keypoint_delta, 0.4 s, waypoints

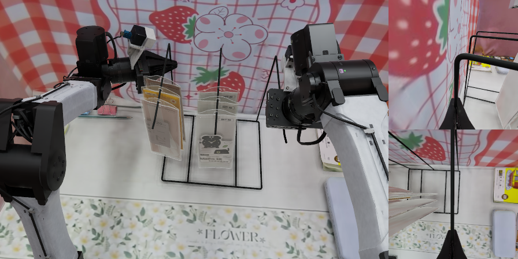R 171 541 392, -8 90 43, 100 10 -2, 3. L -53 575 569, 96 10 25, 25 6 -97, 3. Camera 803, 0 83 56, 100 0 0

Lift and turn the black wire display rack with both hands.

R499505500462497499537504498 L501528497508508465489511536
